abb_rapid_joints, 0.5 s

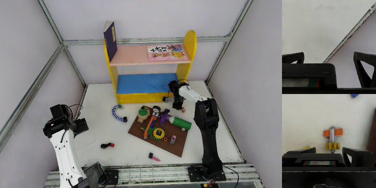R joints 15 131 109 -65 17 -54, 454 -236 51, 14 -27 -95, -91 35 -23, 63. L joints 29 62 68 -73 -1 1, 197 415 220, 36 21 -91, -47 88 2, 87. Camera -118 62 877, 65 -1 -76, -3 -100 -2
T_ROB_R: MoveAbsJ [15.2,130.7,109.1,-64.5,17.3,-53.7], vmax, fine, tool0;
T_ROB_R: g_MoveTo 62.5;
T_ROB_L: MoveAbsJ [28.9,61.9,68.5,-72.7,-0.9,1.1], vmax, fine, tool0;
T_ROB_L: g_MoveTo 86.9;

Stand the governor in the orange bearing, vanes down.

T_ROB_R: MoveAbsJ [15.1,131.9,108.0,-64.2,17.2,-53.8], vmax, fine, tool0;
T_ROB_R: g_MoveTo 62.9;
T_ROB_L: g_MoveTo 86.3;
